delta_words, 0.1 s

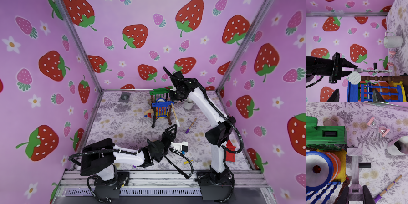R 141 620 554, -9 87 49, 98 0 19, 18. L 119 641 339, 56 -4 82, 0 100 5, 44. Camera 882, -1 77 64, 100 1 0

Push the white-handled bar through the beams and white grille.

R left 8 near 2 cw 1 close 18 L right 12 up 7 away 8 cw 1 open 1
